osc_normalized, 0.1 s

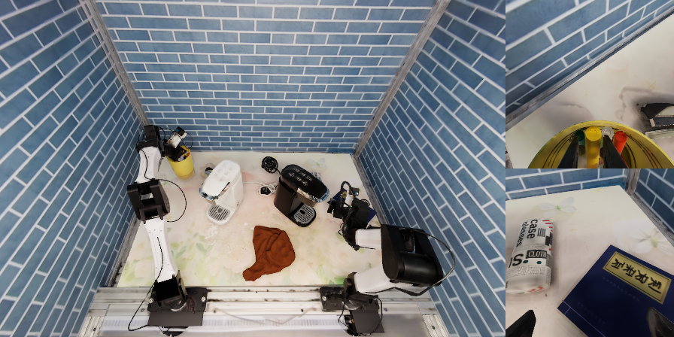R 365 -369 76, 86 -16 -47, -20 -98 -3, 93. L 618 388 150, 64 -37 -67, -57 -82 -9, 22. Camera -110 57 893, 64 -2 -77, -1 -100 2

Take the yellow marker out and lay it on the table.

[0.000, 0.000, 0.000, 0.000, 0.000, 0.000, -1.00, 0.000, 0.000, 0.005, 0.000, 0.000, 0.000, 0.55]
